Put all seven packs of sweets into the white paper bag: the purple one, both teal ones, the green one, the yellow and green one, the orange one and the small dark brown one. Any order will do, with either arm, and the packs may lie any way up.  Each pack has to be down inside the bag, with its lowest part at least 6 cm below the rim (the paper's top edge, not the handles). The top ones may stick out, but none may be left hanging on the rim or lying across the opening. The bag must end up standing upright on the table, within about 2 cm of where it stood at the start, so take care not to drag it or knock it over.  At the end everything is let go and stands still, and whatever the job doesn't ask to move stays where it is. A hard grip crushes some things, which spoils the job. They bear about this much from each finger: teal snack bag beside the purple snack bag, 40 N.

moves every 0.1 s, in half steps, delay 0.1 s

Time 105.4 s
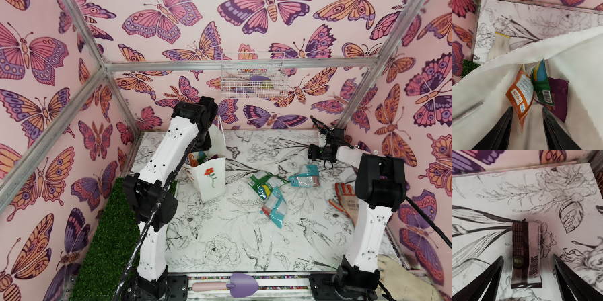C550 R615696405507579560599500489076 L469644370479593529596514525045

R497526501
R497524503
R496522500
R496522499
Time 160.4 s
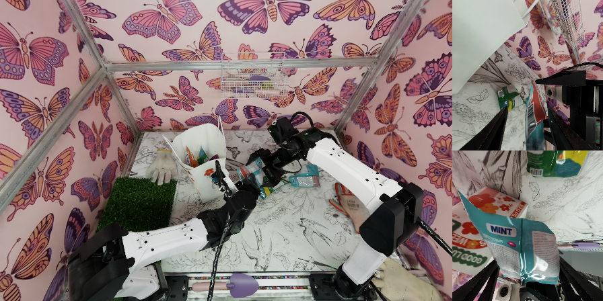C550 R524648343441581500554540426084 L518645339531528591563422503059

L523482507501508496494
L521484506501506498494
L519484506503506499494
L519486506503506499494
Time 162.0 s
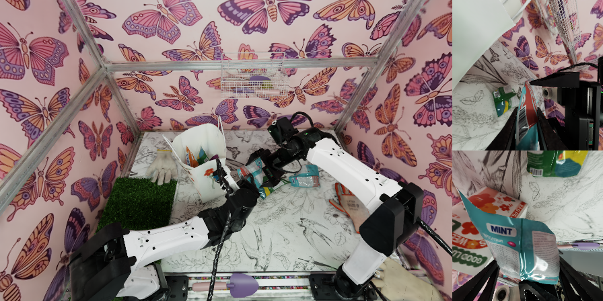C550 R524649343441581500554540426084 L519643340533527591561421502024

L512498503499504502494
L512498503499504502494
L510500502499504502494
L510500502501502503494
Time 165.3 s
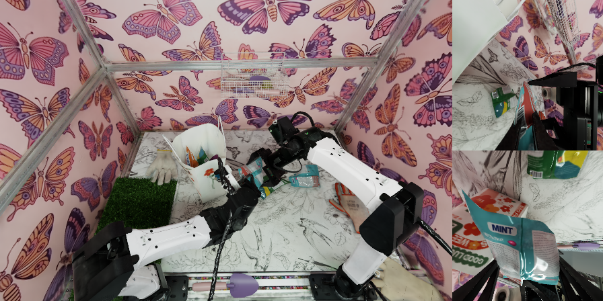C550 R525649343441581501553540425085 L520643340533526591561421501013

R500500500500500500507
L503494499
R504502500 L500490500
R504502500 L499488502
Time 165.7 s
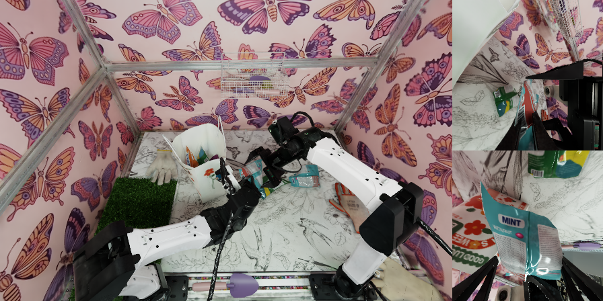C550 R524648343441580501553540425094 L521645340533528590564423501013

R520482499 L499488502500500494500
R535462499 L500488500500500494500
R560430496 L475446492493496501500
R583412492 L450404484488492508500
R579452491507502499500 L437378481486492509500
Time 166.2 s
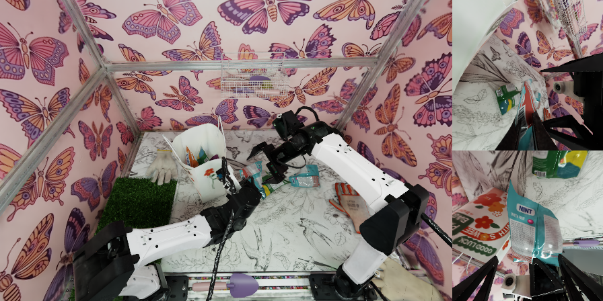C550 R527641345439580503552542426094 L520644339533532589567426502014

R564502485512502496500 L426380479486490507500
R551546481517504496500 L423418482481488514500
R532542496519502497500 L438470484480490518500
R530538516529506497495 L438474484480490518500
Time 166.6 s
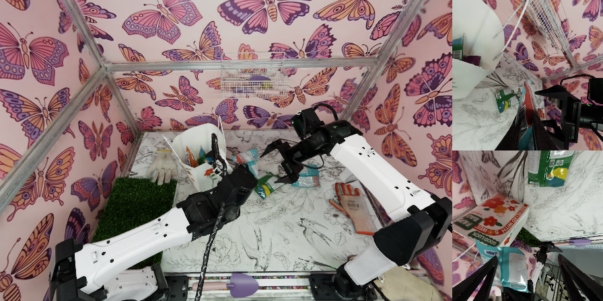C550 R537639342439579507550545426094 L513622337530536588569428506014

R533536530536508497495 L433460484481490516500
R542544530540512497493 L429432484482488512500
R536532529536510497500 L438438488486490507500
R534530533538510498493 L437450490485490511500
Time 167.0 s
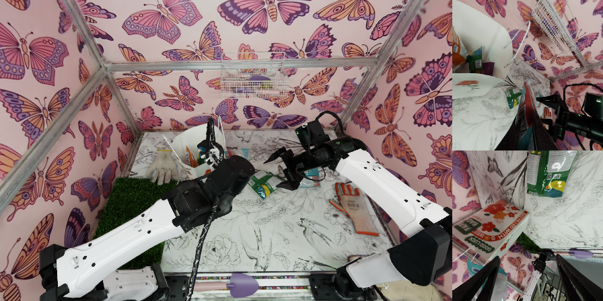C550 R541646342440577520547554430085 L506611336524545586574435513014

R533532535539510499495 L434462493481490516500
R541544532540512497500 L428452497478488517500
R536534529534512496500 L439462495481490514500
R533530535538512496495 L436470503481490516500
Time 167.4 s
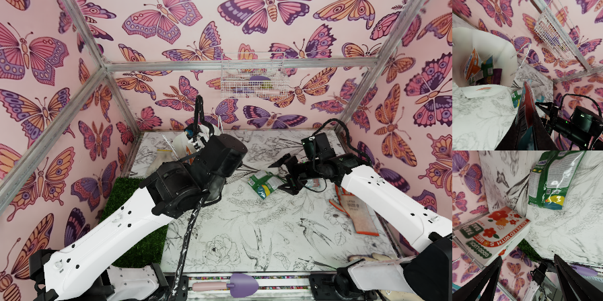C550 R544652343440574531544562435081 L499603337519551584577440520014

R535532538542512497495 L433478512478492522500
R542542534542514497500 L426468524478492523500
R537530532538512498500 L439478517482494519500
R535526536540512497495 L442492522481496520500
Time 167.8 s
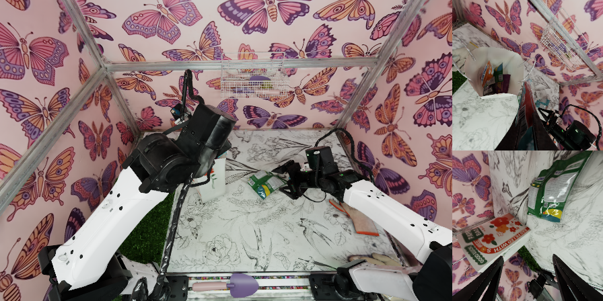C550 R548659344442570542540570441076 L490595342511558580580447527014

R537530536545512496495 L442506533478498522500
R543542532546514497495 L437504555478496523500
R537530530540512497500 L453508537482496519500
R535530536544512498493 L463534528482500519500
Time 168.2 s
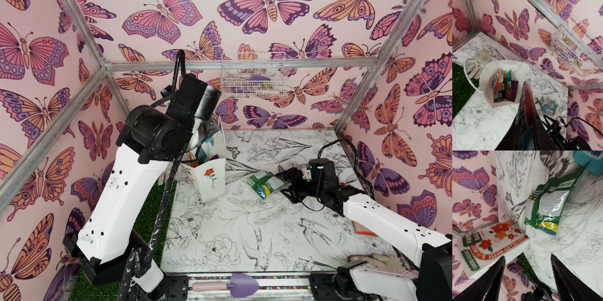C550 R553669345445563554538577448070 L481592352502565576584457534014

R536534540548514498493 L464558524482502519500
R544558535549516496493 L464566537484500519500
R536562529538514496493 L465566544488498514500
R527546530532510496494 L478558543496498511500
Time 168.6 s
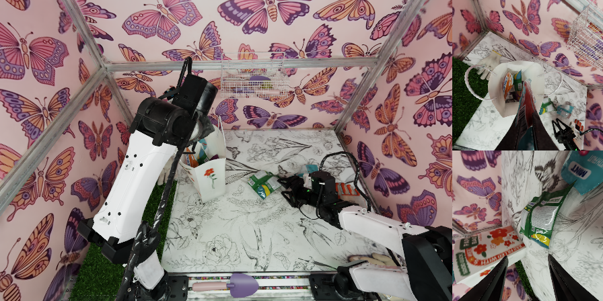C550 R557681346447556564536583457059 L476604356495575566588473538014

R517526533531508497500 L485566542496500509500
R515512527527506498500 L490542530500498504500
R517516517520506497500 L486534529505498504500
R516518515517506496500 L486536529505496504500
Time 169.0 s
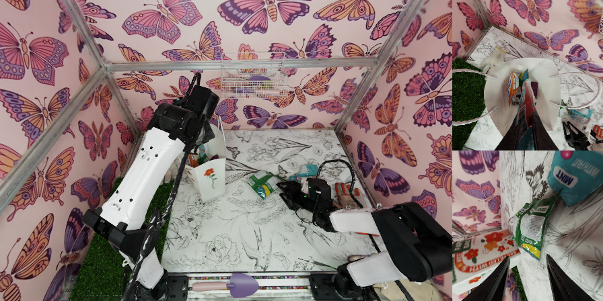C550 R556686349447551568534586462056 L476616361491579561591481538014

R516524513515506495500 L486556529501496507500
R517532507511506494500 L484556528500494506500
R516530504511506494500 L486546529501494507500
R515524506511506494500 L485538526504494506500
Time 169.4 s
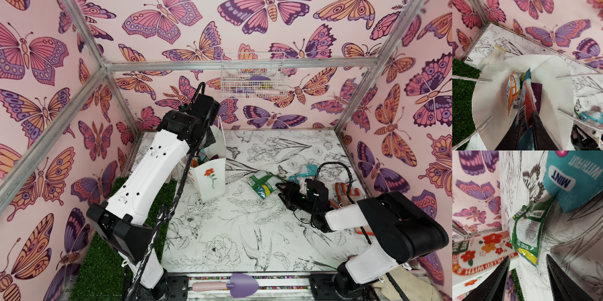C550 R556691351447549569534587464056 L475627365488581558592487537014

R517516505510506496500 L487530521502494505500
R518508503510506496500 L486534518501492507500
R519506501507504494500 L484528517502492505500
R518506499507504494500 L483530515501492507500
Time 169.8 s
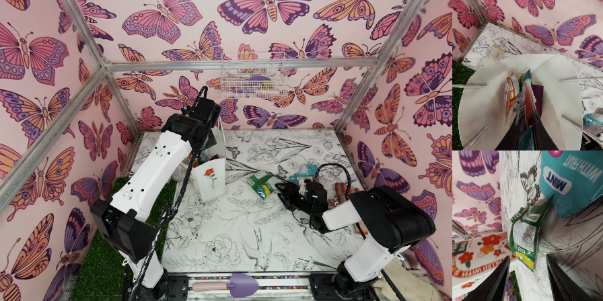C550 R556692352447548571533588466056 L476631367488581558592488536014

R517508496505504493500 L482528512500492506500
R515508495505504493500 L482526512500492506500
R517508496505504493500 L480524512501490507500
R519508497505504493500 L481524510500490506500
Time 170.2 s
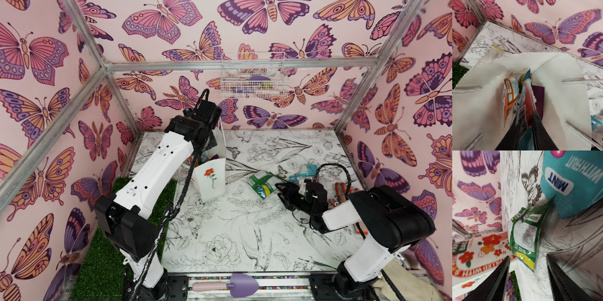C550 R556692352447547571533588466056 L476634369487581557593490536014

R519510497505504493500 L481524510500490506500
R517510496505504493500 L480518507501490507500
R515510495505504493500 L479512504502490505500
R515510495502504494500 L480508503502490505524
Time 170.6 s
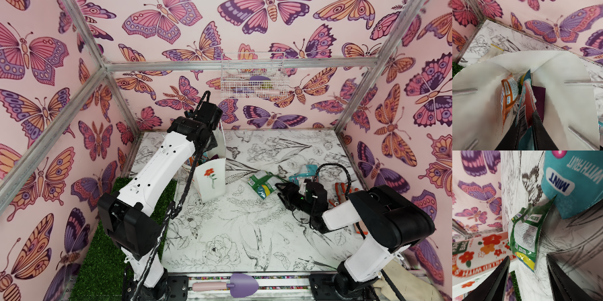C550 R556692352447547571533588466056 L476636369486582556593491536014

R517510494502504494500 L480506503502490505524
R519510495502504494500 L478506502502490505514
R517510494502504494500 L478508500502490505500
R516510493502504494500 L478508500502490505500
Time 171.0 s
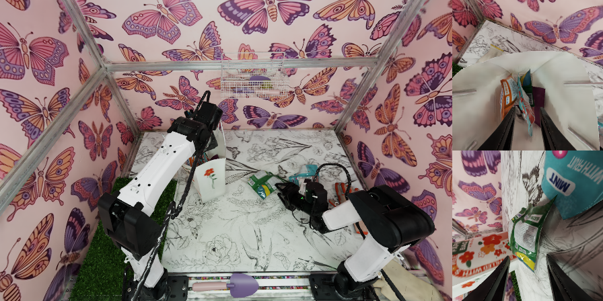C550 R556692352447547571533588466056 L476636370487581557593490536037

R516510493502504494500 L477508497500490506500
R516510493502504494500 L478510496500490506500
R517510494502504494500 L478510496500490506500
R517510494502504494500 L478510496500490506500
